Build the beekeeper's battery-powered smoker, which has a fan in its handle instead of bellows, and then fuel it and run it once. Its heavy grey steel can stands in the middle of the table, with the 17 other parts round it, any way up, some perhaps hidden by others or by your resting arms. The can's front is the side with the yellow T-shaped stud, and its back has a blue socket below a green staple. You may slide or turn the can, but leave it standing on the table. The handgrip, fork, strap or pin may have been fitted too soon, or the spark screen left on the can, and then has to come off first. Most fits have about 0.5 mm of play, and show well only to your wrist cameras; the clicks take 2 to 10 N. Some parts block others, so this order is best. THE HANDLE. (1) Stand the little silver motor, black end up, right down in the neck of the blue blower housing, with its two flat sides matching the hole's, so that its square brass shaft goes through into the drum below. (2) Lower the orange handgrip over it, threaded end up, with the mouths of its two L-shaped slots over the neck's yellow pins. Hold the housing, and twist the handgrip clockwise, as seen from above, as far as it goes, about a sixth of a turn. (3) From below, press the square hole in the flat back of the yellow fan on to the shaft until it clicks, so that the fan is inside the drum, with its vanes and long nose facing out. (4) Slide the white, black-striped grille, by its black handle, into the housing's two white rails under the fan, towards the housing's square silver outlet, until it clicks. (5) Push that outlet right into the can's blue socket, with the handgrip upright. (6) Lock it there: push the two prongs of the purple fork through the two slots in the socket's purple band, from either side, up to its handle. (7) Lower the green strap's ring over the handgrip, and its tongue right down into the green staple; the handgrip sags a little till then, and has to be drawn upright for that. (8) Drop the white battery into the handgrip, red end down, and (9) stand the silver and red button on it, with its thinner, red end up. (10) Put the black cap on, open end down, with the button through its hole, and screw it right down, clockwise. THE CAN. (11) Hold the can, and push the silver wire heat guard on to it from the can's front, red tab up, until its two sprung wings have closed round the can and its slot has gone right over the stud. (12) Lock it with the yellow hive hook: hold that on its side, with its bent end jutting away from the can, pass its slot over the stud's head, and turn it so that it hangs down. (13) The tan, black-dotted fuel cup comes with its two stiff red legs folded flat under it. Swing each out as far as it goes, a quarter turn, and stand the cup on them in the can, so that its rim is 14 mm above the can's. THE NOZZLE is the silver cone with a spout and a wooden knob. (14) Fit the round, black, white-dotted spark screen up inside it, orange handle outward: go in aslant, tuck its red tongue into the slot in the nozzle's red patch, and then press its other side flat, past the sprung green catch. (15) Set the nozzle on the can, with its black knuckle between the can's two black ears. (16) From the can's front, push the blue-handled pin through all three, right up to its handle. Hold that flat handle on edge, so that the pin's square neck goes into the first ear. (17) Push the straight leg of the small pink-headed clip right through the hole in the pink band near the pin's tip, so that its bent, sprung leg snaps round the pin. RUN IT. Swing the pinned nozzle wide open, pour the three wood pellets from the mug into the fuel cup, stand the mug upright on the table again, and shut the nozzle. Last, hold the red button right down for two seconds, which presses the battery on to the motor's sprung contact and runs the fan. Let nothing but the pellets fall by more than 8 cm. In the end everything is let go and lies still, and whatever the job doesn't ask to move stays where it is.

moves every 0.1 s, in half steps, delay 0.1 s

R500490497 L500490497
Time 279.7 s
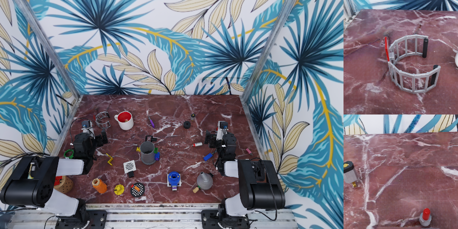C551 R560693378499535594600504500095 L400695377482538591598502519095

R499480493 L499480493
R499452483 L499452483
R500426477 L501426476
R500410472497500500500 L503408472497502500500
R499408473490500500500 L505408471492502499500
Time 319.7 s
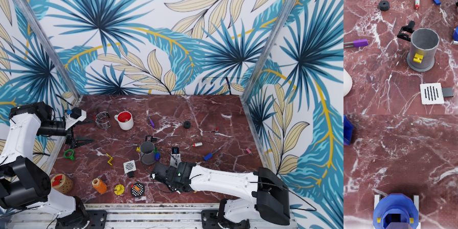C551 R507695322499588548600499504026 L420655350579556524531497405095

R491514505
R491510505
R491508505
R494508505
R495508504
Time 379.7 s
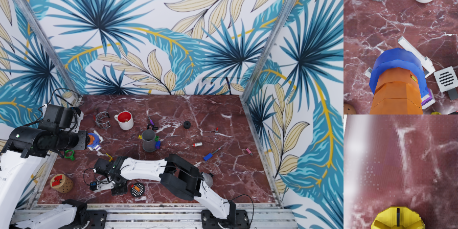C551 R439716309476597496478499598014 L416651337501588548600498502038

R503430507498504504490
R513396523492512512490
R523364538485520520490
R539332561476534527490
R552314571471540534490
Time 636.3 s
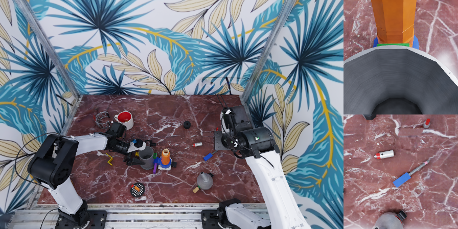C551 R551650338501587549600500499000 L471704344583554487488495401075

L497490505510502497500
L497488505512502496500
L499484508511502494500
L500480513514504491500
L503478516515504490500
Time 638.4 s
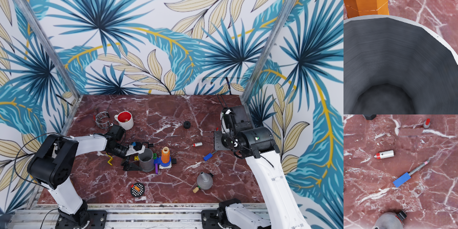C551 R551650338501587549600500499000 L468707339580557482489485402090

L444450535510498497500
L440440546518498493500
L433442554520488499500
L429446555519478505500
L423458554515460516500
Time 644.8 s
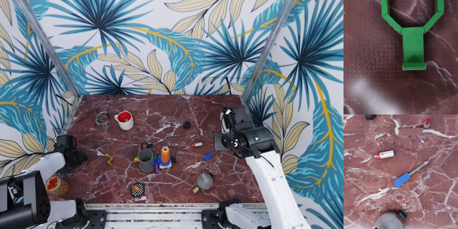C551 R551650338501587549600500499000 L379714336470593521567505574090

L497494518508500501500
L497494518510500502500
L497494518510500502500
L497494518508500501500
L497494518508500501500
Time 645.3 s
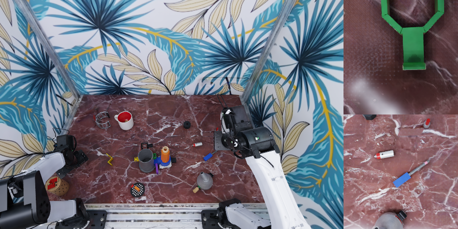C551 R551650338501587549600500499000 L379714336470593521567505574090

L497494518510500502500
L497494518510500502500
L497494518510500502500
L497494518508500501500
L497494518508500501500
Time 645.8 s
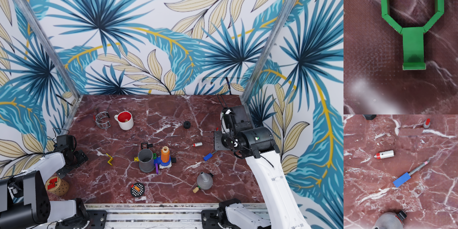C551 R551650338501587549600500499000 L379714336470593521567505574090

L495494517507500502500
L495494517507500502500
L495494517507500502500
L495494517507500502500
L495494517507500502500
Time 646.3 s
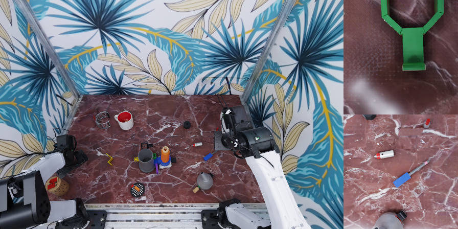C551 R551650338501587549600500499000 L379714336470593522567505574090

L497494515507500502500
L497494513506502501500
L498494510
L498496507
L499496506
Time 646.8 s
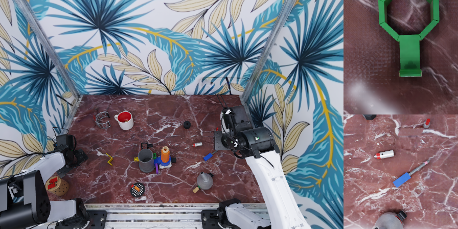C551 R551650338501587549600500499000 L379713337469592523567504574090

L499496506
L499496506
L499496506
L499496506
L499496506
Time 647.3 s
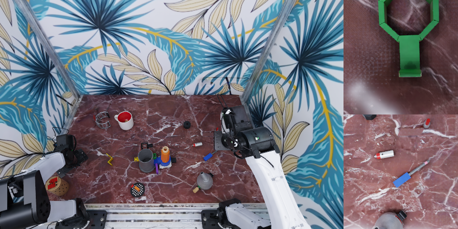C551 R551650338501587549600500499000 L379713337469592524567504574090

L499496506
L499496506
L501496504
L501498504
L501498504
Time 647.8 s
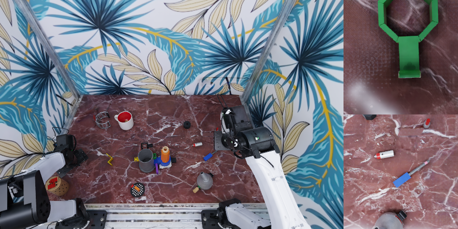C551 R551650338501587549600500499000 L379713338469592524567503574090

L501498504
L500498503
hold
hold
hold
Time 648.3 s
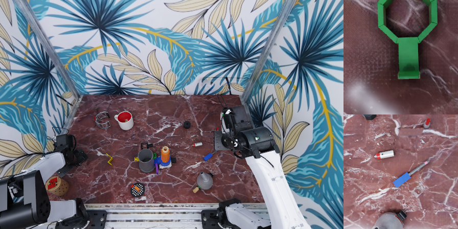C551 R551650338501587549600500499000 L378713338469592524568503574090

hold
L501490507506500501500
L499482514507500502500
L495470522514498504500
L492456532519498508500
L489456537522498508500
L488462536519498508500
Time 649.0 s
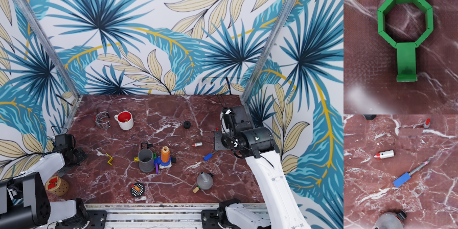C551 R551650338501587549600500499000 L378711339468591528568501574090

L488474530515498506500
L489484524509498505500
L488490523509498505500
L489494519507498505500
L491498515505498503500
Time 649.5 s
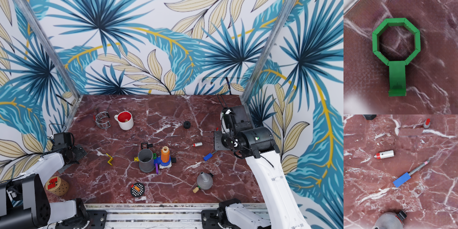C551 R551650338501587549600500499000 L377709343467588533568498574090

L490500510
L492500509
L494500505
L495498504
L495498504
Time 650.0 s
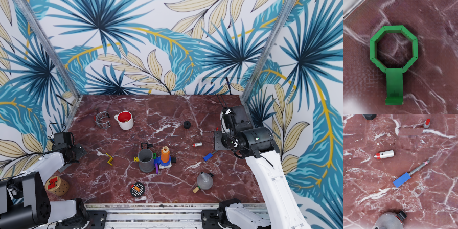C551 R551650338501587549600500499000 L376709344466588534567497574090

L495498504
L497498503
L497498503
L497498503
L497498503
L495498504
L497498503
L497498503
L497498503
L497498503
L496498501
L496498501
L496498501
L496498501
L491504505498498501460
L485510507497496503460
L482516509498496504460
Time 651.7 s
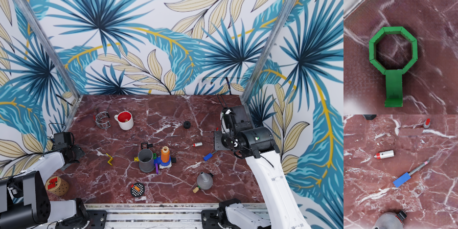C551 R551650338501587549600500499000 L376710345466588534567497574062

L480514514501498504481
L484506513503498503490
L486506511
L488508510
L488510510
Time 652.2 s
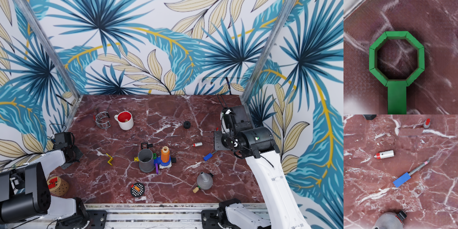C551 R551650338501587549600500499000 L374713346465588532566499575033

L488510510
L490510510
L490512510
L493510508
L495504504
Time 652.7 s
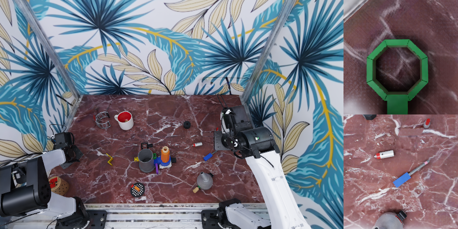C551 R551650338501587549600500499000 L372716347464588532566499575033

L497500503
hold
hold
L498506501
L497512503
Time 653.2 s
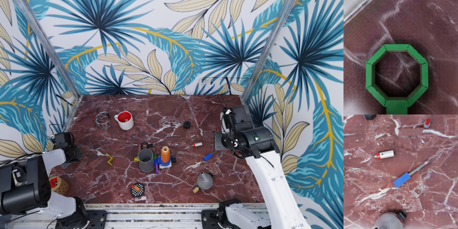C551 R551650338501587549600500499000 L371716348464587533566499575033

L497512503
L498510501
L500504500
hold
L502504499
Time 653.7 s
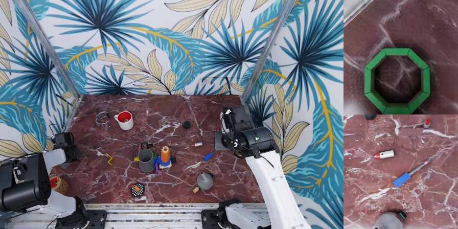C551 R551650338501587549600500499000 L371717348464587533566499575033

L503504497
L503504497
L503504497
L503504497
L503504497
L503504497
L503504497
L503504497
L503504497
L503504497
L500504497
L500502497
hold
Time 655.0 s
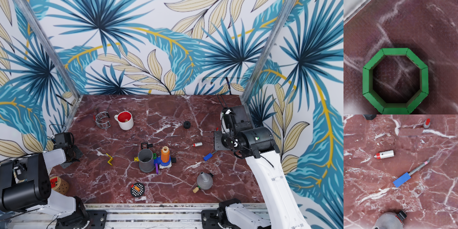C551 R551650338501587549600500499000 L371717349464587533566499575033

hold
hold
hold
hold
hold
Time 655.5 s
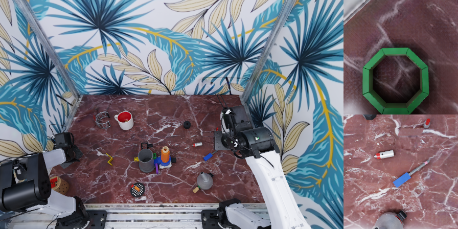C551 R551650338501587549600500499000 L371717349464587533566499575033

hold
hold
hold
hold
hold
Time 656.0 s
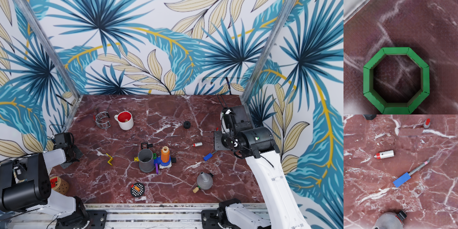C551 R551650338501587549600500499000 L371717348464587533566499575033

hold
L502500499500500500473
L502500499500500500473
L500500500500500500487
L500500500500500500492
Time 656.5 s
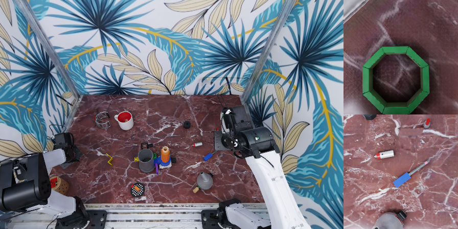C551 R551650338501587549600500499000 L371718348464587533566499575015

L500500500500500500492
L500500500500500500492
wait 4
R497500500505494496540 L500492500
R493500501511488491540 L500482500
R486500501525476483540 L506462501
R483500504537466473526 L510440500500502497490
R479496509551456464518 L535418505500504487490
